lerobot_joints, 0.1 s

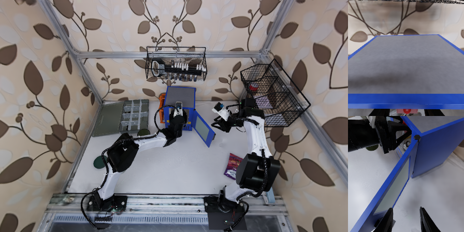R joints -14 91 86 -65 -45 -62, 358 -270 233, 40 64 -66, 84 -54 -2, 36. L joints -50 126 90 26 -46 -6, 477 -74 202, 99 -8 -12, -8 -100 -1, 44. Camera -127 -61 895, 63 2 -78, 1 -100 -2
{"right_j1.pos": -13.9, "right_j2.pos": 91.2, "right_j3.pos": 86.3, "right_j4.pos": -65.1, "right_j5.pos": -45.4, "right_j6.pos": -62.1, "right_grip.pos": 38, "left_j1.pos": -50.3, "left_j2.pos": 125.8, "left_j3.pos": 89.9, "left_j4.pos": 25.9, "left_j5.pos": -45.7, "left_j6.pos": -6.1, "left_grip.pos": 47}

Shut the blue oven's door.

{"right_j1.pos": -13.9, "right_j2.pos": 91.2, "right_j3.pos": 86.3, "right_j4.pos": -65.1, "right_j5.pos": -45.4, "right_j6.pos": -62.1, "right_grip.pos": 38, "left_j1.pos": -50.3, "left_j2.pos": 125.9, "left_j3.pos": 89.6, "left_j4.pos": 26.6, "left_j5.pos": -45.8, "left_j6.pos": -6.0, "left_grip.pos": 48}
